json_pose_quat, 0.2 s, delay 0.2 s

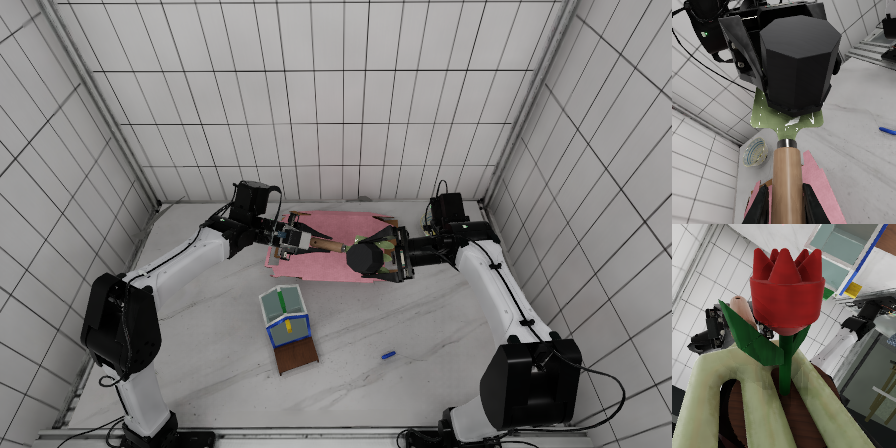R 292 -122 305, 5 96 -28, -86 -10 -51, 65. L 354 -31 272, -7 -97 -22, -78 19 -59, 23. Camera -130 -64 898, 66 1 -75, 0 -100 -1
{"right": {"position": [0.292, -0.122, 0.305], "rotation": [0.532, -0.688, 0.408, 0.277], "gripper": 0.065}, "left": {"position": [0.354, -0.031, 0.272], "rotation": [0.296, 0.322, -0.713, 0.548], "gripper": 0.023}}

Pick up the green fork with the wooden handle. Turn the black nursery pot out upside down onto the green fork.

{"right": {"position": [0.299, -0.121, 0.299], "rotation": [0.485, -0.586, 0.493, 0.422], "gripper": 0.024}, "left": {"position": [0.355, -0.025, 0.262], "rotation": [0.429, 0.394, -0.672, 0.458], "gripper": 0.000}}
